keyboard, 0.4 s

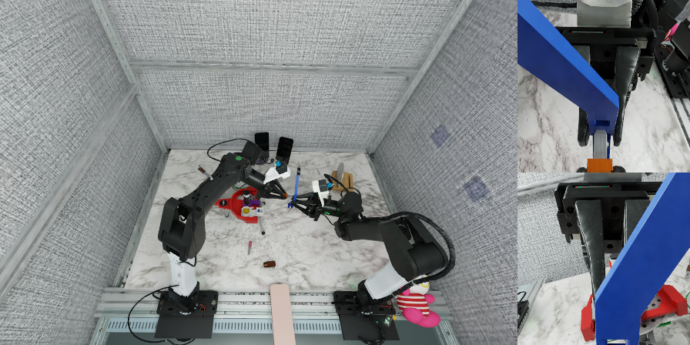R 145 667 393, -99 -6 16, 14 20 97, 18. L 101 645 405, 86 46 -23, -14 -21 -97, 13. Camera 882, 2 79 62, 100 -2 0

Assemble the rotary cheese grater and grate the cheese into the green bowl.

R> x18 L> d1 x13
